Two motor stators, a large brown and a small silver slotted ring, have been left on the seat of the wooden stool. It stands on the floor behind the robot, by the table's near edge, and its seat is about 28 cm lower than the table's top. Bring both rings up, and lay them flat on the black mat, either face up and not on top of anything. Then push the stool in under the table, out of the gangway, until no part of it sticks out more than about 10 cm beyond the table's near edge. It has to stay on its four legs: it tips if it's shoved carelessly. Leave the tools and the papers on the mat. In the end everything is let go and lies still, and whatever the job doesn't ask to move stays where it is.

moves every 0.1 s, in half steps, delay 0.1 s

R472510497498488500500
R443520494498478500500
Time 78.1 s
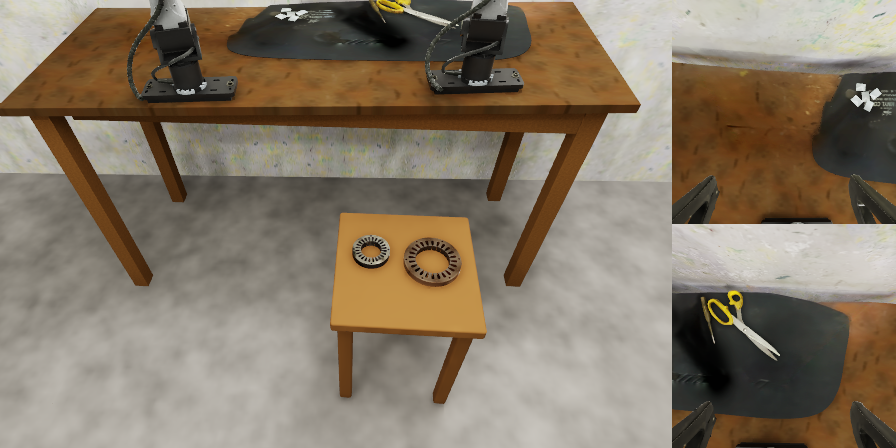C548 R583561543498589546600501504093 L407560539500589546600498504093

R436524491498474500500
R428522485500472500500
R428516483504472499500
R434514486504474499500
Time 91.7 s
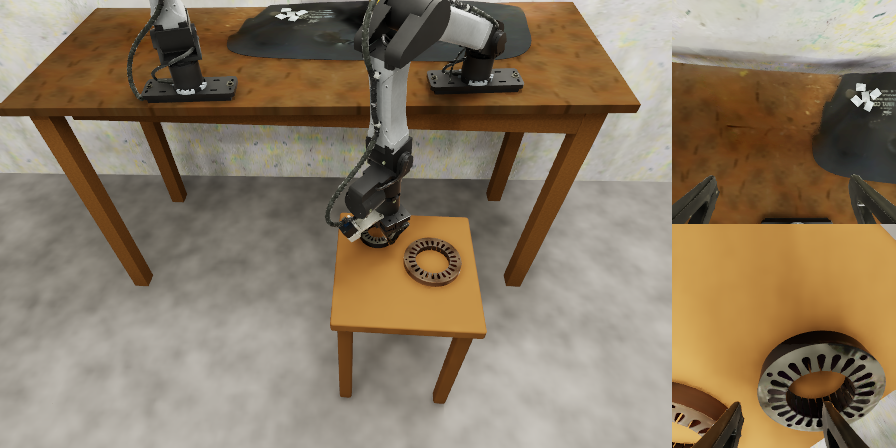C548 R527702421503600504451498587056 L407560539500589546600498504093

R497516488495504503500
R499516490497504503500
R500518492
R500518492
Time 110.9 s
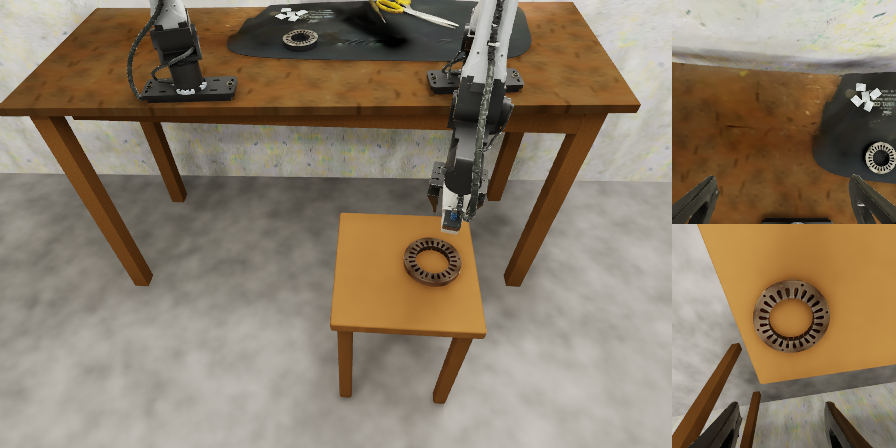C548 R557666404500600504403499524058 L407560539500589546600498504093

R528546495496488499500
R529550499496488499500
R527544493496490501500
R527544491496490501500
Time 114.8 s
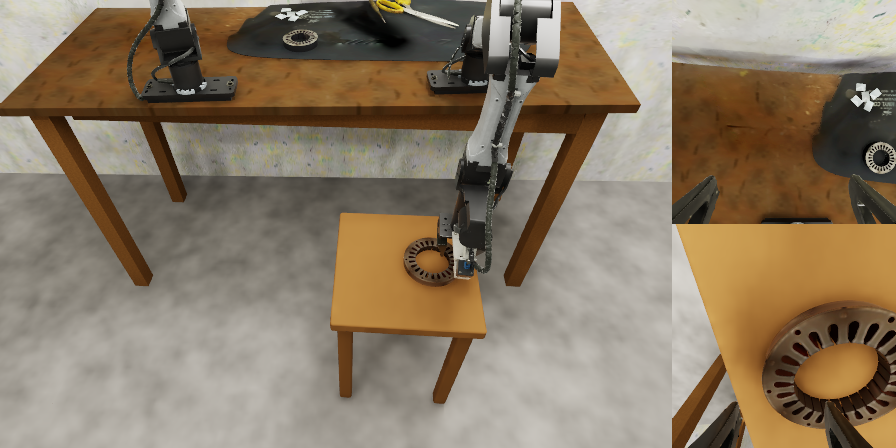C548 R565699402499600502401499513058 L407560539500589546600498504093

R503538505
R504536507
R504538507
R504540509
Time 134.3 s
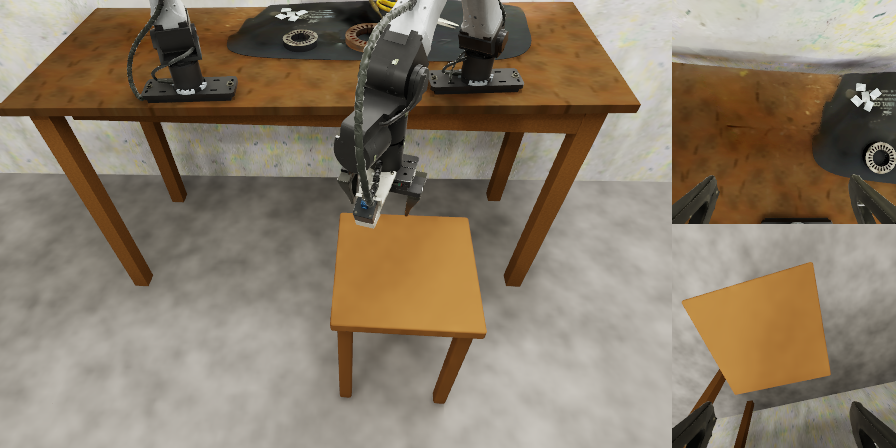C548 R520642384498600499405499530093 L407560539500589546600498504093

R520546433494486500500
R522556424494486500500
R520544439494488500500
R526548446496488499500
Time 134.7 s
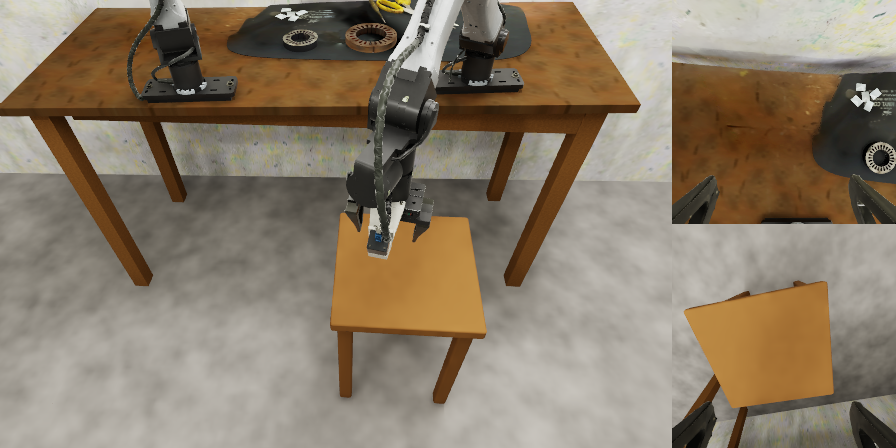C548 R523650375498600498403499523093 L407560539500589546600498504093

R525550444496488499500
R525558434496486499500
R531572434496486499500
R535576442498486499500
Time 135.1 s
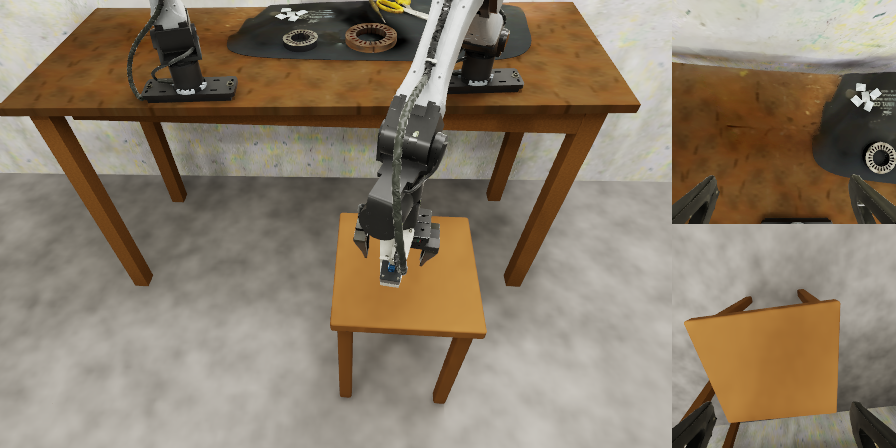C548 R526659368498600497401498517093 L407560539500589546600498504093

R530570447497488497500
R520548458496490499500
R514540467496494499500
R514536474496496499500
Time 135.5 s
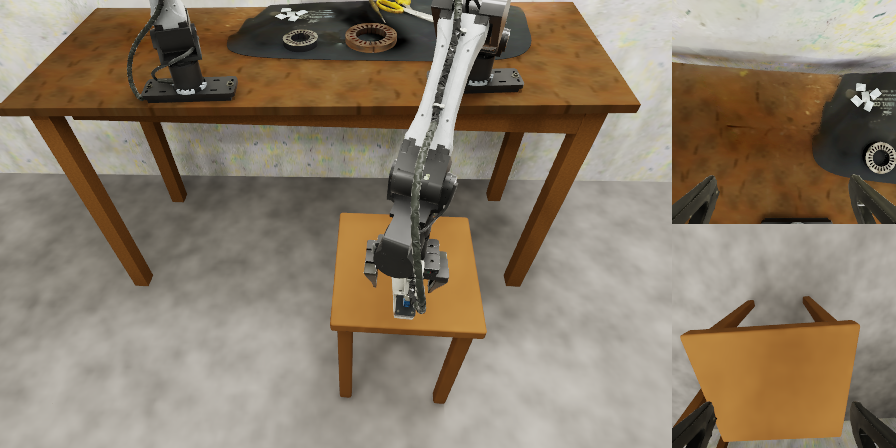C548 R530669362498600498401499511093 L407560539500589546600498504093

R512538474496496499500
R515540480
R516536483
R514530482
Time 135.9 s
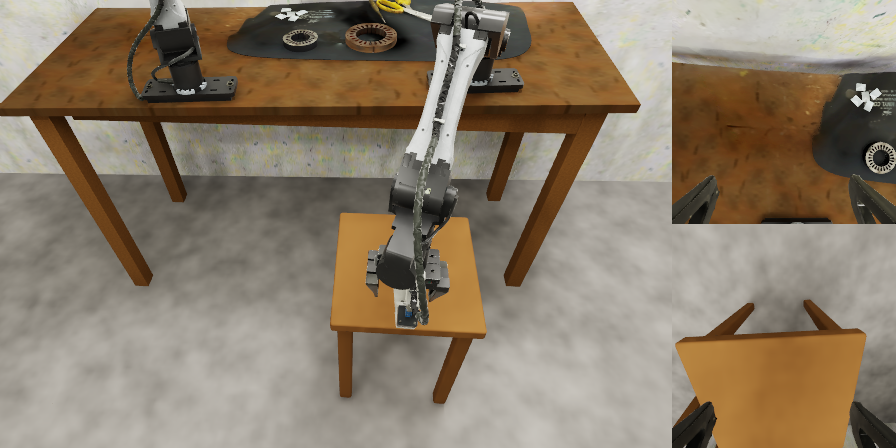C548 R530674361498600497401498510093 L407560539500589546600498504093

R512526481497496497500
R512524481
R512524483
R515524486
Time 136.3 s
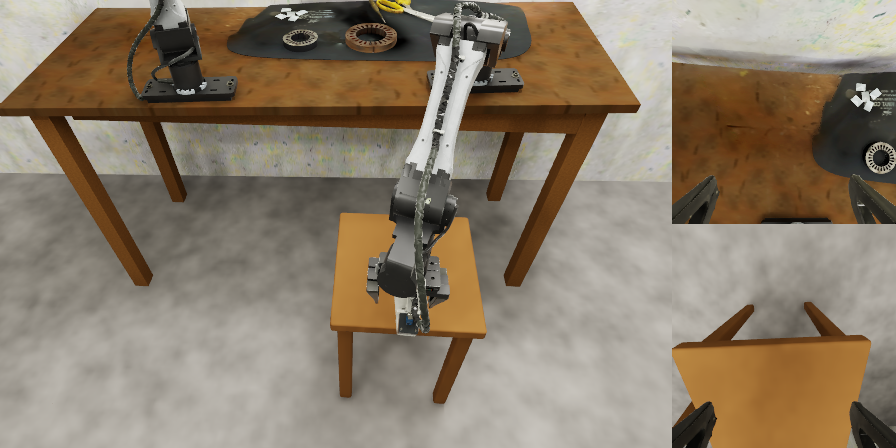C548 R530677359498600497400498510093 L407560539500589546600498504093

R515520488
R514514488
R514510488
R512508489
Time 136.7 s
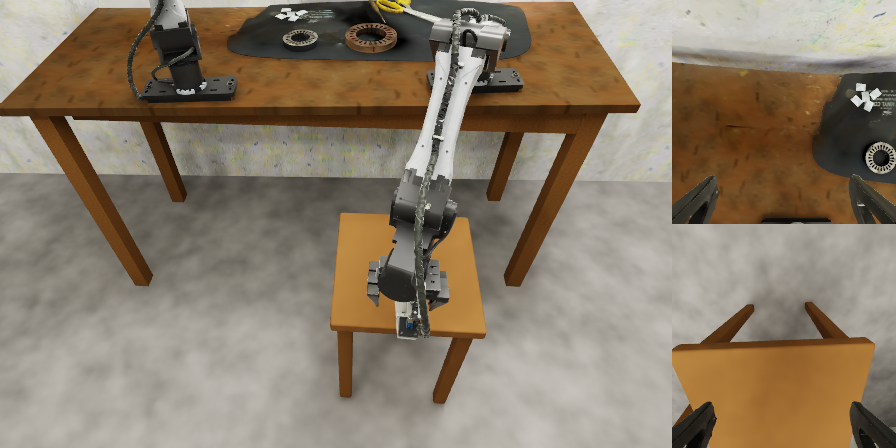C548 R531679359498600497400499509093 L407560539500589546600498504093

R512508491
R513510493
R513508493
R509506494
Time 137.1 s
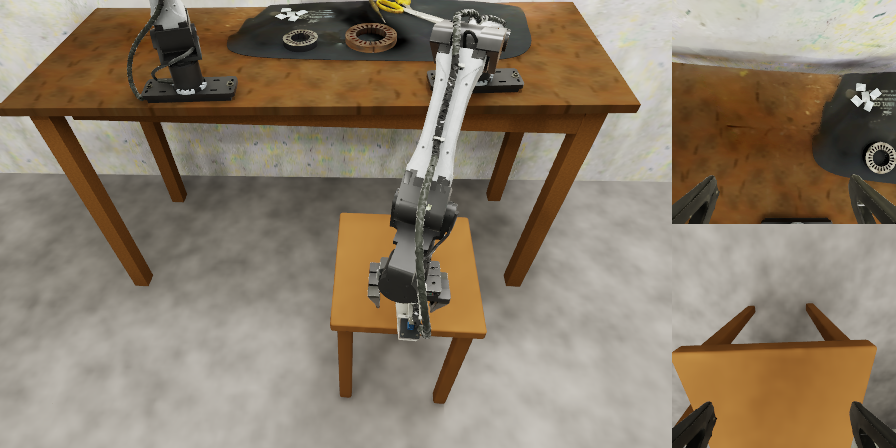C548 R531679358499600497400499509093 L407560539500589546600498504093

R505502497
hold
hold
hold
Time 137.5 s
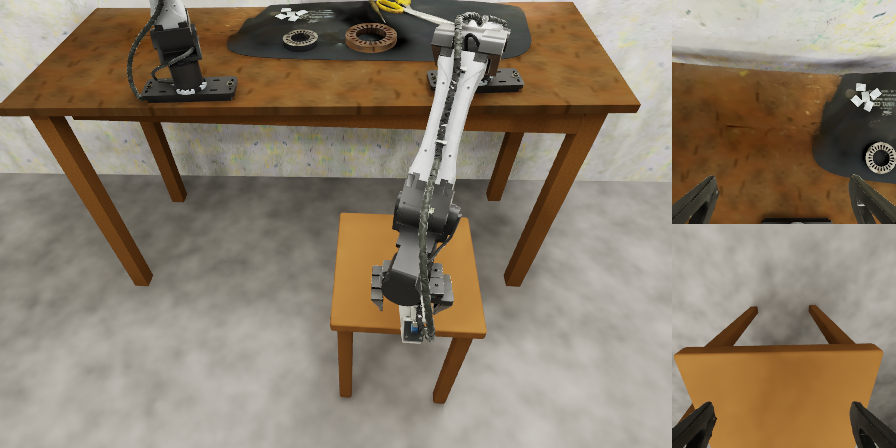C548 R533680358500600496400500508093 L407560539500589546600498504093

hold
R499528494499500502500
R499558486
R500570484
R503582487498498500500
R503582489496498501500
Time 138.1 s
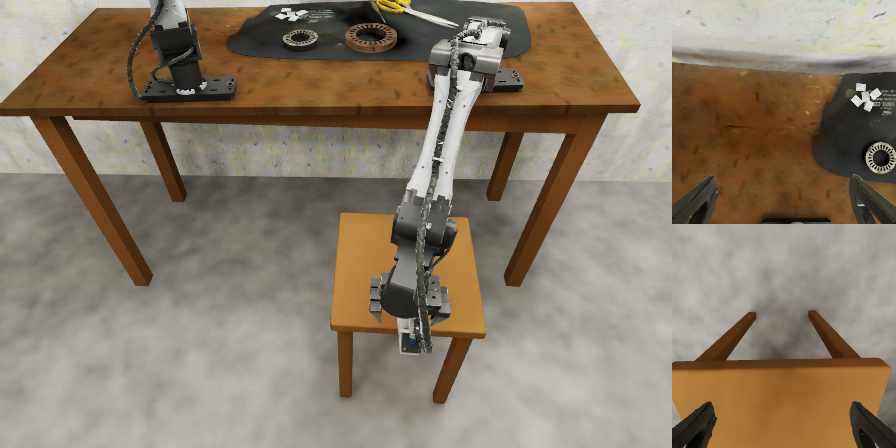C548 R532688356500600495400500508093 L407560539500589546600498504093

R501572481492498502500
R499576480488496503500
R500580484486494503500
R499568486486494503500
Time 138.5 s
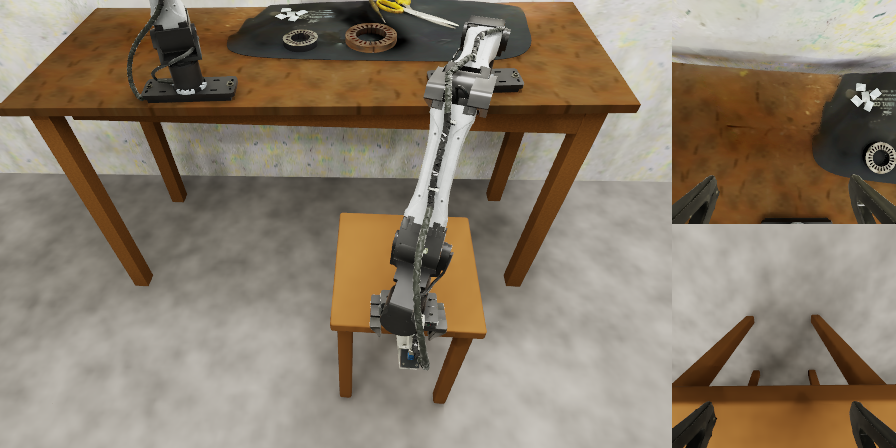C548 R533701355499600493400500507093 L407560539500589546600498504093

R499570488490496502500
R497572486492496502500
R496566483492498502500
R498562492
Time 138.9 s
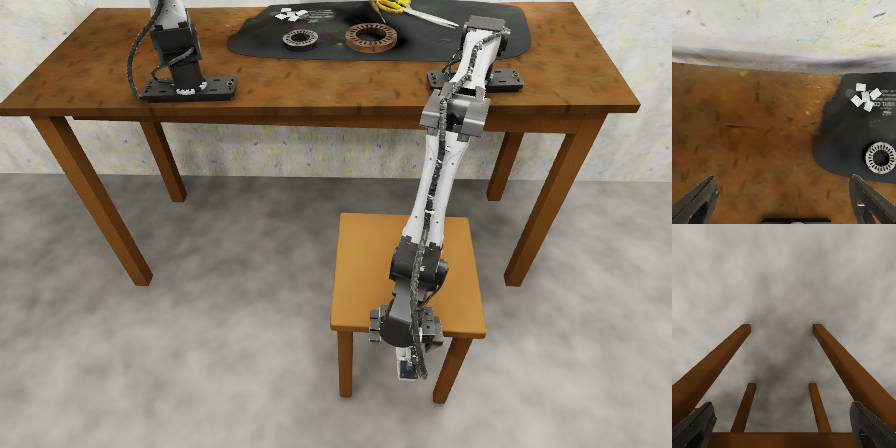C548 R533713354499599489400499506093 L407560539500589546600498504093

R502538510
R503516520
R504508532506498499500
R503504536510498498500
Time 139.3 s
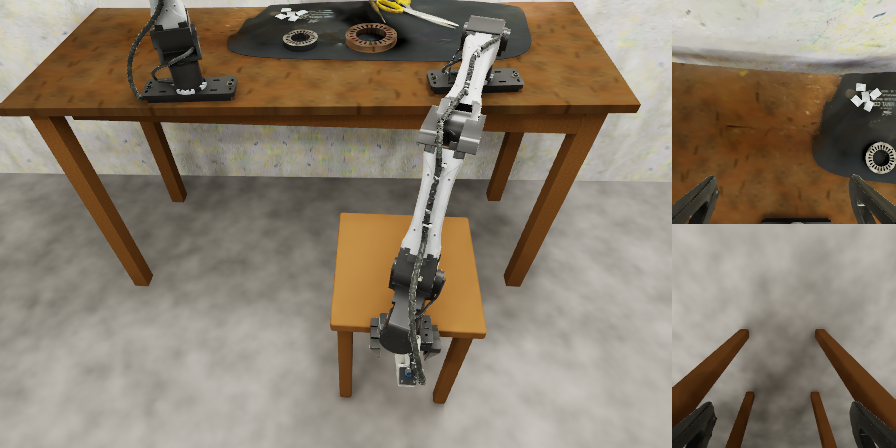C548 R533721355499599486400499506093 L407560539500589546600498504093

R505510552518500498500
R511516567524500496500
R514522581530500495500
R518528596535500493500
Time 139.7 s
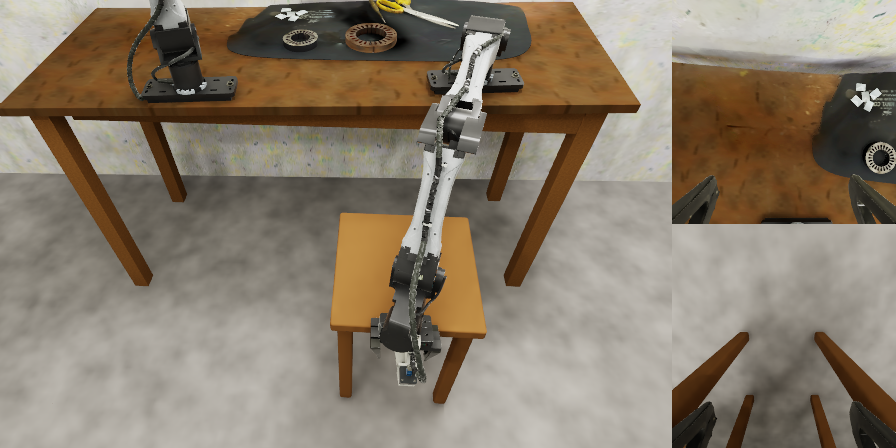C548 R533721354498599485400499506093 L407560539500589546600498504093

R521528606535500491500
R524526618535500491500
R526526629535500491500
R527526640537498491500
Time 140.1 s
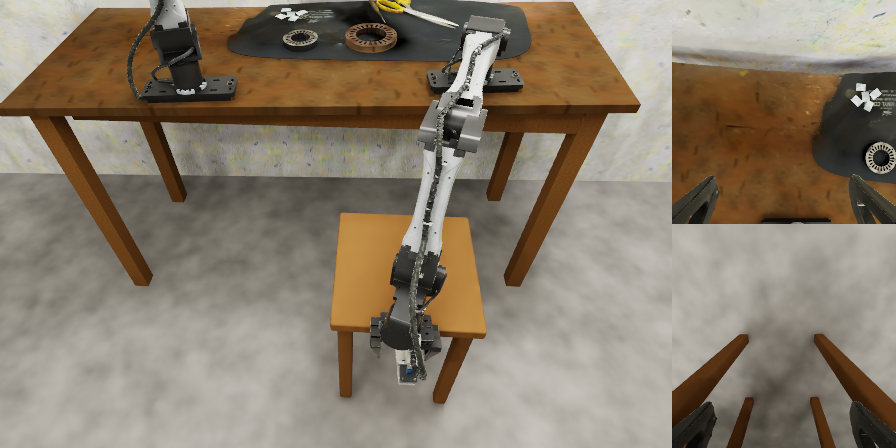C548 R533720354497598482400498506093 L407560539500589546600498504093

R528530654541498490500
R528536650545498489500
R525540648547498488500
R525544646550498487500
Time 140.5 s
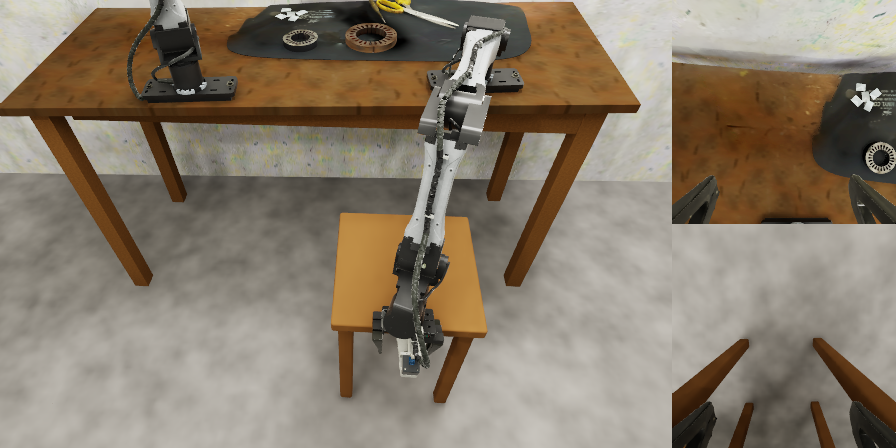C548 R534718355497597478400498506093 L407560539500589546600498504093

R525546646550498487500
R525546646550498487500
R525546646550498487500
R525546646550498487500
R525546646550498487500
R525546646550498487500
R525546646550498487500
R525546646550498487500
R525546646550498487500
R525546646550498487500
R500500500500500500500
hold
R500504508
R497506513
R507506502508500500500
R515506492510498499500
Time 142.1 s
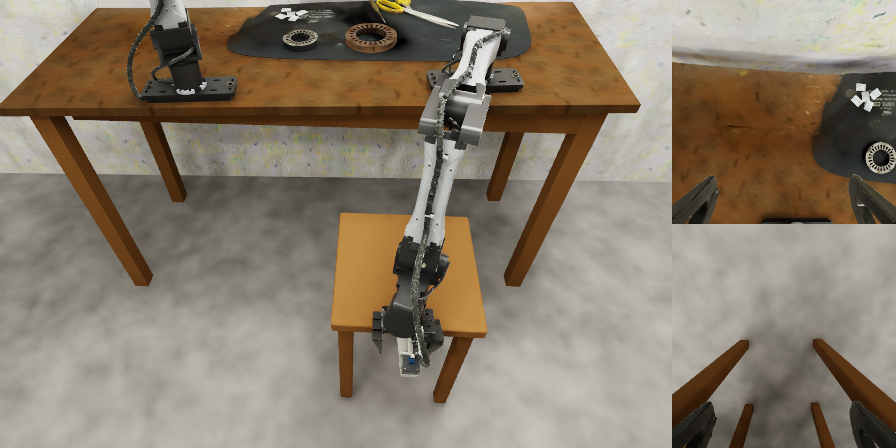C548 R534718355497597477400498506093 L407560539500589546600498504093

R527506485514494499500
R540506488518492499500
R557510504523492500500
R559512522527492499500
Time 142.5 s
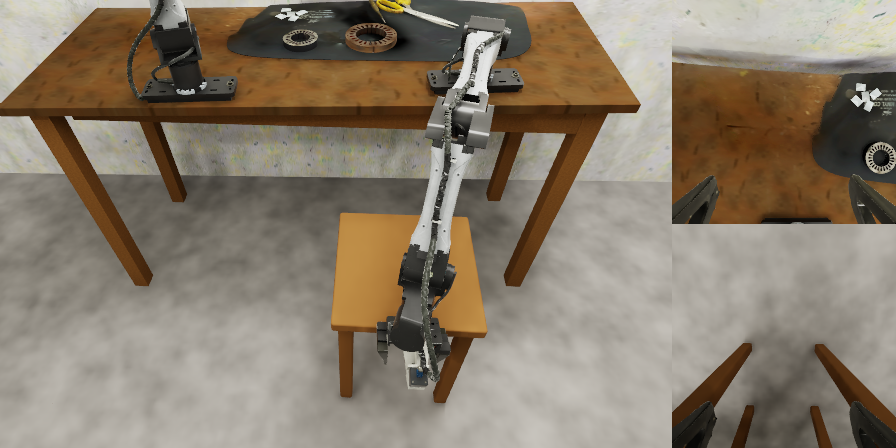C548 R539717348498598479400498501093 L407560539500589546600498504093

R554514536527496499500
R535512534523500500500
R524510531519502501500
R517508525515502502500
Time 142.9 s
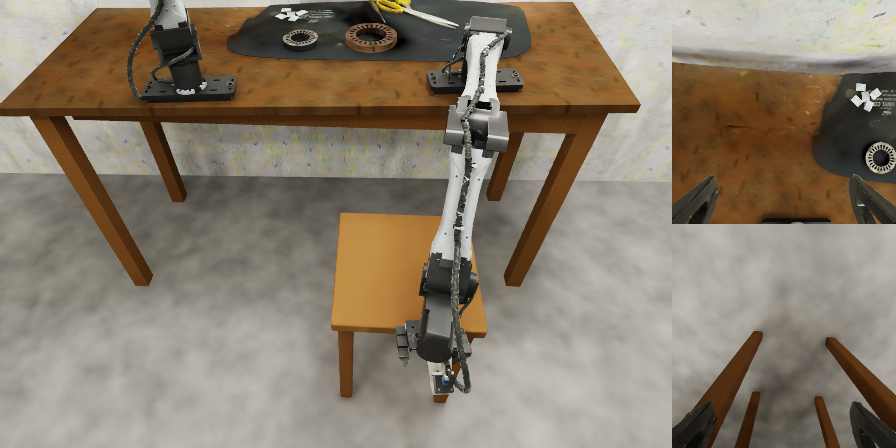C548 R547718350500599488400500496093 L407560539500589546600498504093

R516506521513500503500
R517506518513500503500
R517506516513500501500
R517506518513500501500
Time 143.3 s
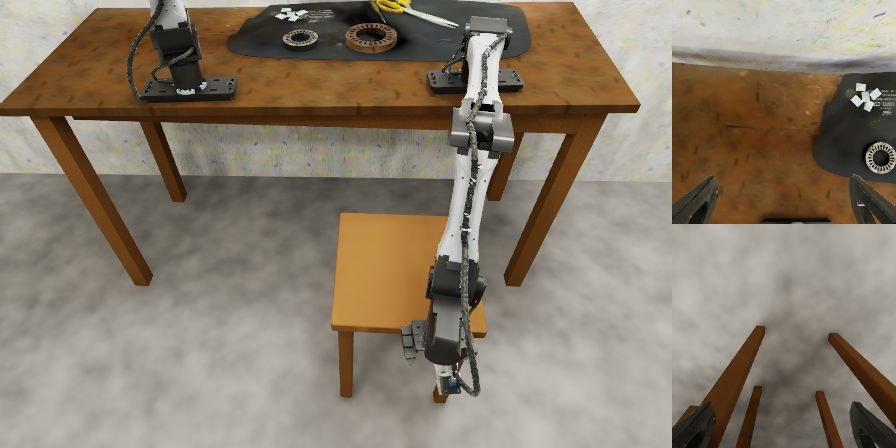C548 R549718351500600491400500494093 L407560539500589546600498504093

R516506521513500503500
R512506522513502503500
R506506517509502502500
R500506516507504502500
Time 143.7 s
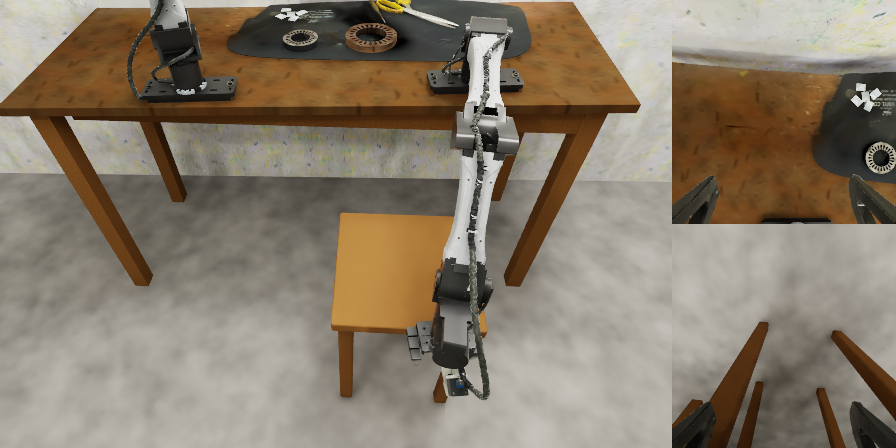C548 R552718351501600494400500493093 L407560539500589546600498504093

R496504517507504502500
R496504517507504502500
R496504516507504502500
R498504515507504502500
R497504513
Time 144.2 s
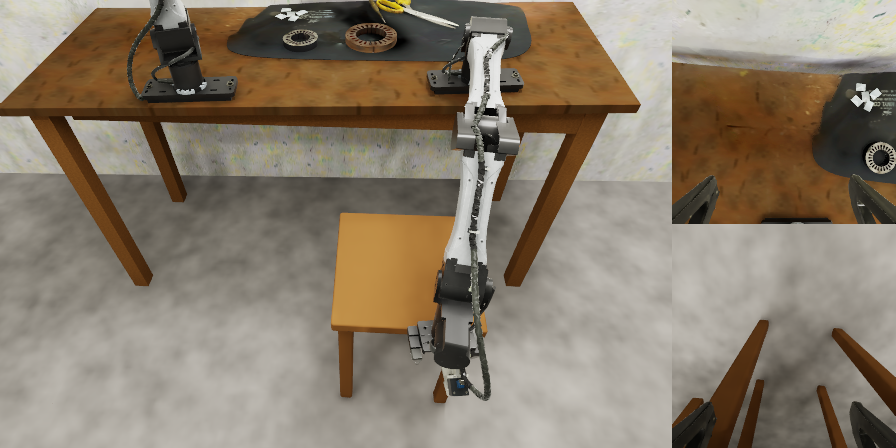C548 R552718352500600495400500493093 L407560539500589546600498504093

R498504507
R499504504
hold
hold
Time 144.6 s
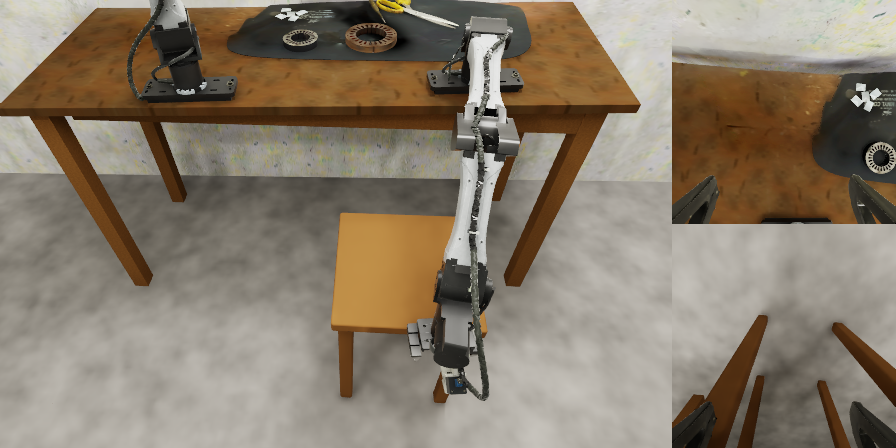C548 R552719354499600498400499494093 L407560539500589546600498504093

R500496494
R500496492
R500496492
R500496494
hold
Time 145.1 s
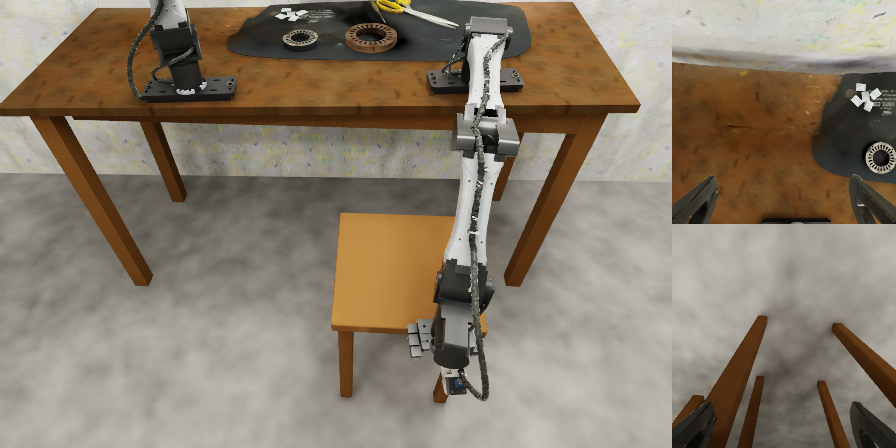C548 R552719353499600497400499494093 L407560539500589546600498504093

hold
hold
R505506521506498499500
R510510539512496497500
R516514554516494496500
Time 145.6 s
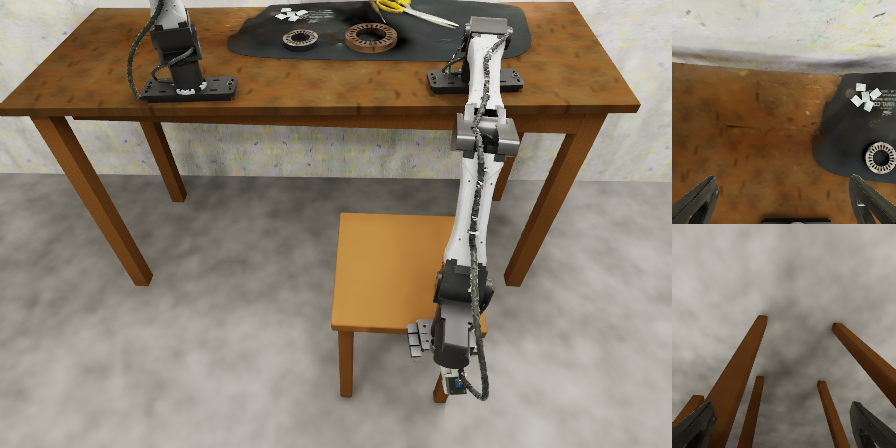C548 R552720355500600498400500495093 L407560539500589546600498504093

R517510560519492495500
R522514579526490496500
R527520598533490494500
R536522600534486487500
